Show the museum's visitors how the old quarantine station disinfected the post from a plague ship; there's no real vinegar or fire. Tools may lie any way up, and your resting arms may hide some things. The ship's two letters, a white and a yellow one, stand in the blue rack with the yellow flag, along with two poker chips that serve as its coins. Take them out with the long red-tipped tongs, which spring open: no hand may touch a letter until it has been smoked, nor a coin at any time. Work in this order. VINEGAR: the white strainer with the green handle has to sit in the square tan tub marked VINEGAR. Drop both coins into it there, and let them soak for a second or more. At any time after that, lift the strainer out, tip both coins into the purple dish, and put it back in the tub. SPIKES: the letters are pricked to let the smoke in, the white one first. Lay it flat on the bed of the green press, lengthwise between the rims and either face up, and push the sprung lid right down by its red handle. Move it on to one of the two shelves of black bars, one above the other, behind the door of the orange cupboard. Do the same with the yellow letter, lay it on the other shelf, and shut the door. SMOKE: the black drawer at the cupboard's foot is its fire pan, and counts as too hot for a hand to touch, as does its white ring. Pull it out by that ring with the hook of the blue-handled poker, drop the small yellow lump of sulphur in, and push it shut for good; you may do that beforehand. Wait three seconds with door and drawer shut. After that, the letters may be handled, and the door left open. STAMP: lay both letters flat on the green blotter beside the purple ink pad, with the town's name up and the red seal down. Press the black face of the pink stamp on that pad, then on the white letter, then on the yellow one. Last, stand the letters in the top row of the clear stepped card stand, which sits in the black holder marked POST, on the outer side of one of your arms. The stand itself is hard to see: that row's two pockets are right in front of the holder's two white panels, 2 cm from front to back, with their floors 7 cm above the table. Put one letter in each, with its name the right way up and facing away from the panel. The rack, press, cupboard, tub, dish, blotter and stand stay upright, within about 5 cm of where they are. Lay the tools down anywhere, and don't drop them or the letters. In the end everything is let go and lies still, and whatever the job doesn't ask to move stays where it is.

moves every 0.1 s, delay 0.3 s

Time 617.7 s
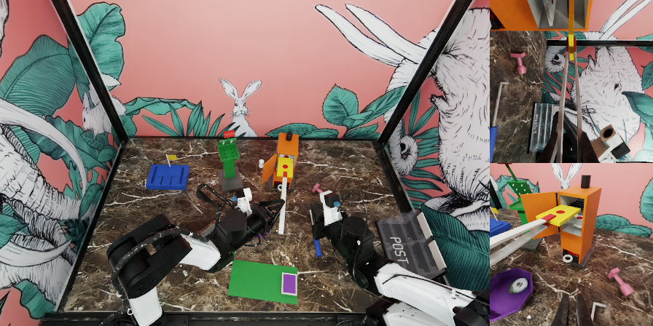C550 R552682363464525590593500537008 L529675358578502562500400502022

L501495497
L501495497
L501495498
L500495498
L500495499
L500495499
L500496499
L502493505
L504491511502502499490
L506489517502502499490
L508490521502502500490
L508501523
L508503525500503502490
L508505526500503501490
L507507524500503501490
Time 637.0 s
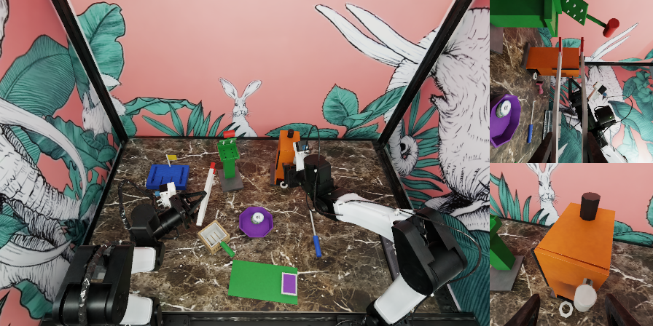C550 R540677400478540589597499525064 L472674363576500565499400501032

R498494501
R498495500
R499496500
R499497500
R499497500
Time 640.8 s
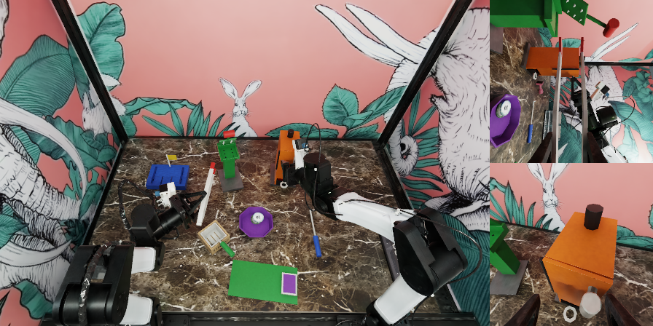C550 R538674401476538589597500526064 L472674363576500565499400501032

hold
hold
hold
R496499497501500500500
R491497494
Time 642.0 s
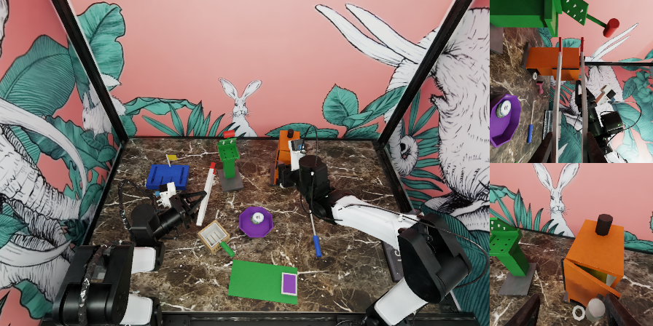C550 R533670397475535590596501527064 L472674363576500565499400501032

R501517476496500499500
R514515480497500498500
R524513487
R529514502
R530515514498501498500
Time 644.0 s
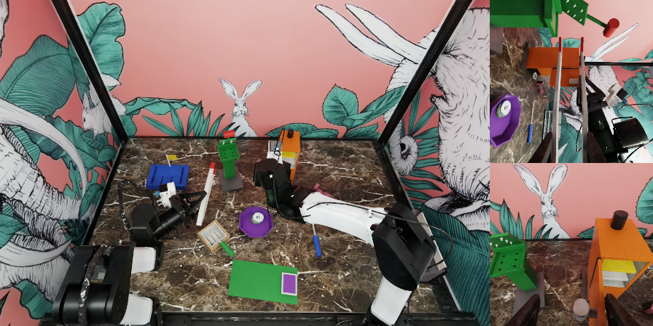C550 R519668395504535594600505494064 L472674363576500565499400501032

R506524502494528492500
R508525499494522491500
R510525497494517491500
R514526493494512489500
R514524493495508489500
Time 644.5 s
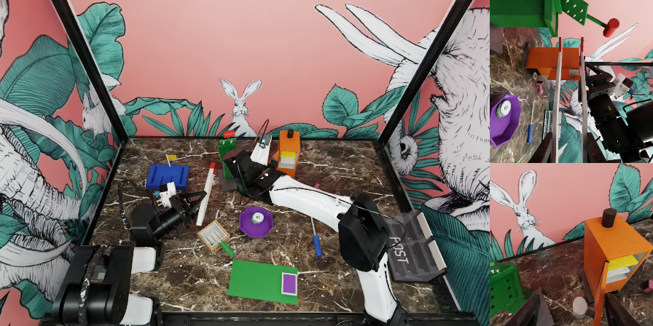C550 R514667401530536588593511464064 L472674363576500565499400501032

R514522481495505489500
R513520472496503490500
R513519466496503490500
R514510469497503491500
R514502475499503493500
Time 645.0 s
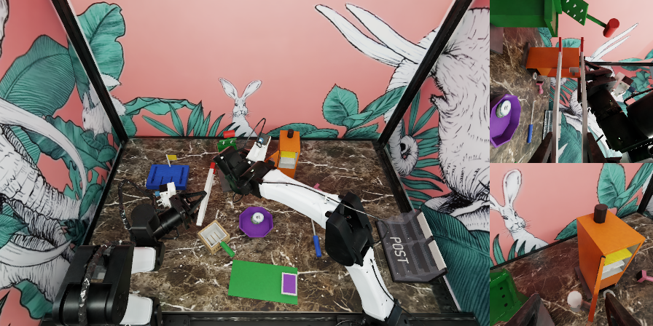C550 R514671398536538585590509458064 L472674363576500565499400501032

R515503479499503492500
R515508480498502491500
R513510482498502490500
R512511483498502490500
R512509485498502490500
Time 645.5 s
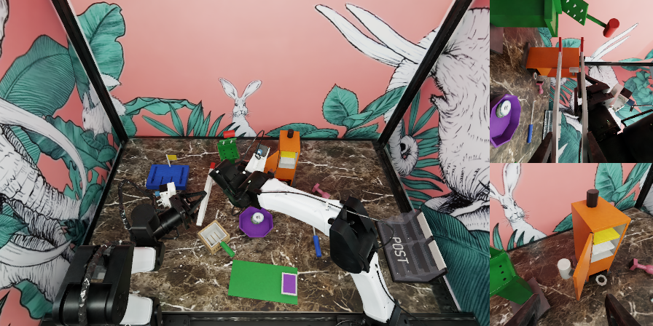C550 R514671390535539585591509459064 L472674363576500565499400501032

R513508485498502490500
R514508485498502490500
R515507487499503490500
R516506490499503490500
R516506492499503490500
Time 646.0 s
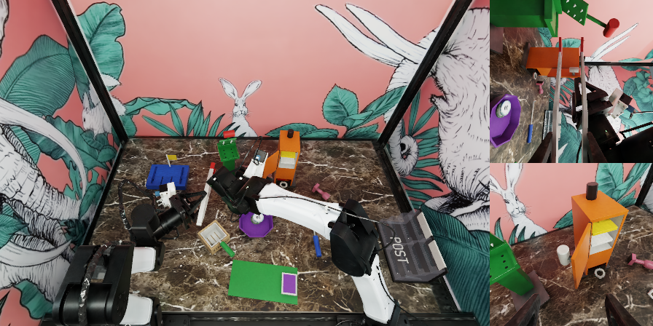C550 R512673386534540585591509460064 L472674363576500565499400501032

R516506493499503490500
R516506493499503490500
R516506493498503490500
R513505494498502491500
R509503496499501494500
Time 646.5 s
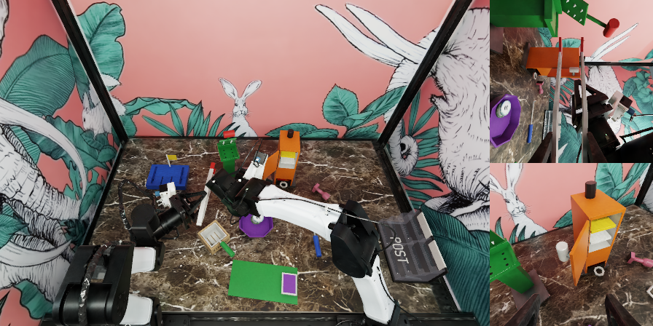C550 R512673385534539585591508460064 L472674363576500565499400501031

R505502498499501496500
R502500499
hold
R498499502
R497498502
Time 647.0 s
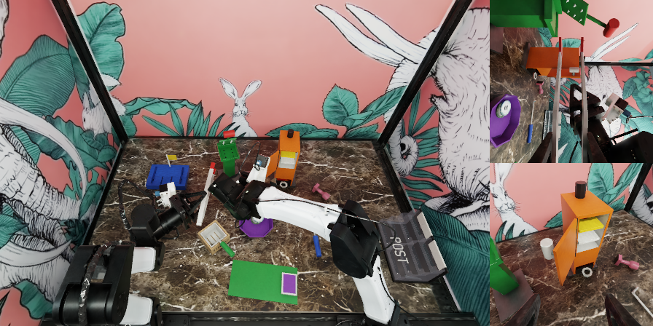C550 R517674383540538584591499458064 L472674363576500565499400501031

R497498502
R497498502
R498500502
R498502501
R499503501
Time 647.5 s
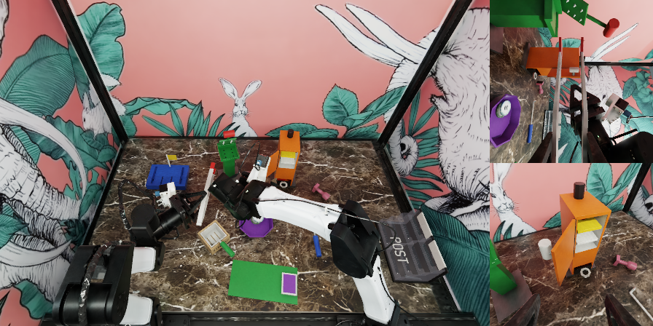C550 R517674383540537584591500457064 L472674363576500565499400502031

R499503501
R499503501
R499503501
R499503501
R499503500
R499503500
R499503500
R507505498502494500492 L504491488500497500500
R516506497503489500492 L509483477499496500500
R522505495504487499500 L511478470499494500500
R515490500507484504492 L521486474498497500500
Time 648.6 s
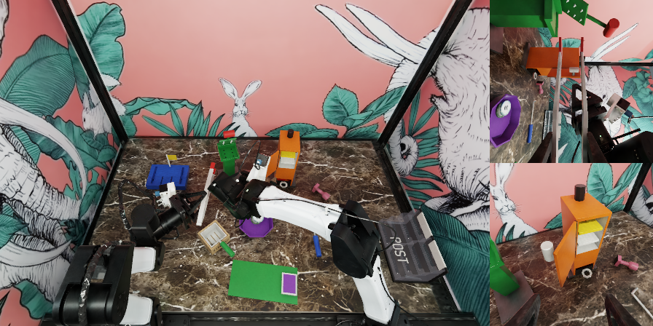C550 R516674383538537585591501458061 L471674363575500566499400502031

R510484505509482507492 L528502484494498500500
R510488504508480506500 L533512491491499501500
R509490503508480505491 L535511497494497501500
R508489502509480505491 L535503501498495500500
R508489501509480505500 L537498505501494499500
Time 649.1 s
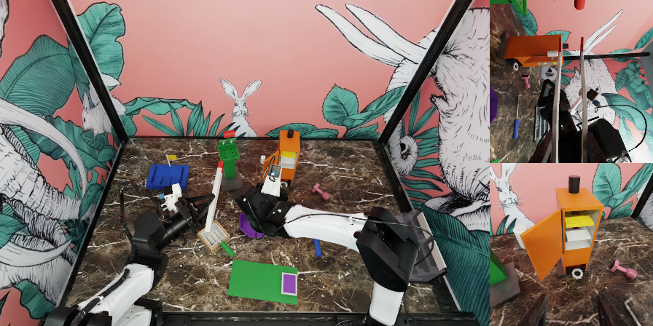C550 R527679380525533591596498474049 L483665352577497564498400498031

R504487501508483505500 L525491508504493498500
R504487500509483505492 L525482509507492497500
R506488498509482505492 L529478509509493495500
R512491495509480504500 L538478507509495495500
R506488497508484504500 L527480506508495495500
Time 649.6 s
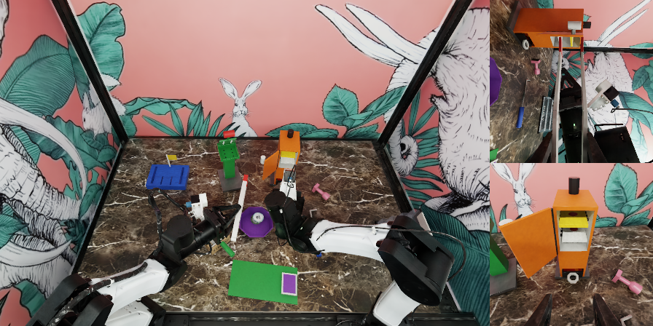C550 R533680380510529595599500489039 L497671350577506563502400506031

R504486497509483504492 L524484509508495495500
R504487496510481504492 L527488510507496495500
R510492492509479503495 L537494511506498496500
R507489494509483503500 L529492507506499496500
R503485493510481503491 L527490510507498495500
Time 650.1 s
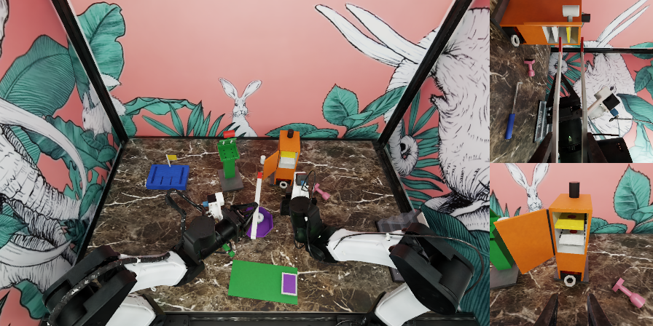C550 R540681379494524597600501506026 L512672353575504566502400504031

R503485492511480503492 L528491513507498495500
R509488490511479503500 L536496515507499495500
R504486491510482503500 L527495510506499495500
R506488489511479503492 L523494515506500496500
R511490487512477502492 L520492520506500496500
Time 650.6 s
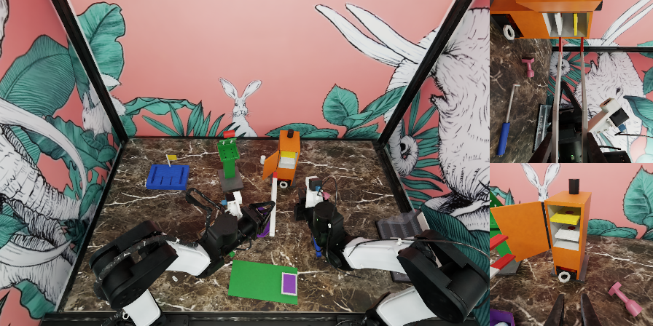C550 R547683378482521596598501519017 L524677357575505565503400504031

R510492487510480502500 L518490519506500496500
R497487488510483501500 L511494519504501498500
R484483490509485501500 L504494520503501499500
R486486491508489501500 L503494522
R491490492506492501500 L504497514
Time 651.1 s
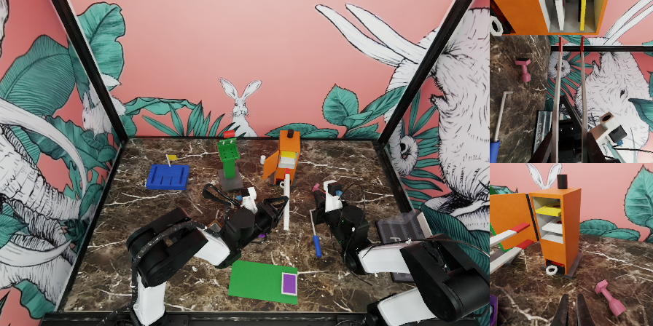C550 R557686377470518594595502531009 L533680363575503566502400503031

R493490492506494501500 L505500509
R495492493505495501500 L505499507
R496493494504496500500 L505497509
R498494496503497500500 L504497509502501500500
R499495498 L504498508
